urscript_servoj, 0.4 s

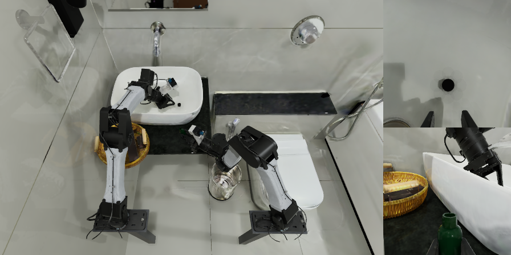R joints 40 132 49 83 -19 -7, 362 67 88, 52 86 0, 85 -51 12, 22. L joints -8 137 117 -41 34 44, 552 139 93, 33 -60 -73, -88 -48 0, 29. Camera -151 20 905, 56 1 -83, 1 -100 -1
servoj([0.7007, 2.3022, 0.8552, 1.4434, -0.3270, -0.1294]) # right
rq_move(195) # right
servoj([-0.1389, 2.3903, 2.0426, -0.7091, 0.5849, 0.7703]) # left
rq_move(177) # left

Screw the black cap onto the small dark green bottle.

rq_move(226) # right
servoj([-0.1451, 2.4112, 2.0334, -0.6867, 0.5894, 0.7751]) # left
rq_move(175) # left
